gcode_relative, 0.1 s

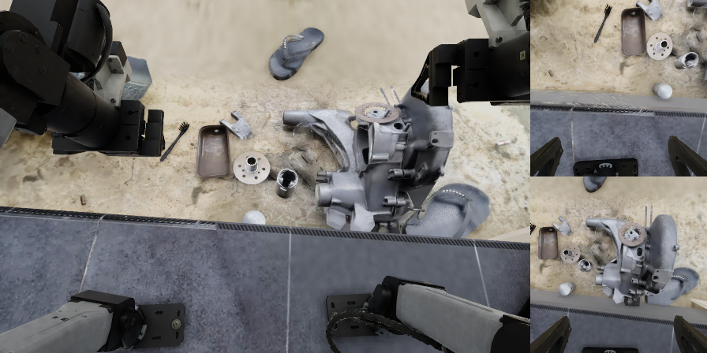R 273 -270 471, 46 2 -89, 1 -100 -1, 93. L 252 183 388, 27 -1 -96, -5 -100 0, 93. Camera 18 2 776, 41 -5 -91, -5 -100 3

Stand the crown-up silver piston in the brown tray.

T2 G91 G1 X-1.0 Y-5.4 Z-6.2 A0.1 B0.9 C0.0 S93.2
